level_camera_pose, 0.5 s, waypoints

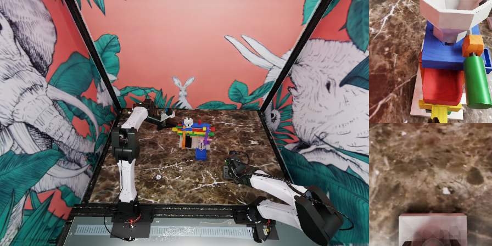R 268 847 351, 1 86 50, 100 0 -2, 31. L -62 711 571, 86 51 2, 2 0 -100, 0. Camera 874, 1 77 64, 100 -1 0
R567712338501586550600500498031 L485678393586551502502500400000

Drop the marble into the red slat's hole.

R568713337501587550600500498031
